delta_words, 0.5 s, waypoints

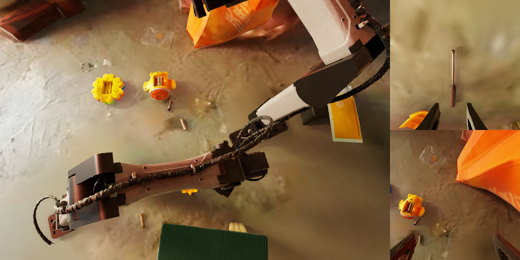R 43 397 467, -19 88 43, 91 -1 42, 93. L 56 667 67, -2 100 -1, 82 1 -57, 34. Camera 701, -1 94 33, 100 1 0

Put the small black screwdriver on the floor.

L down 23 away 1 tipaway 0 close 1
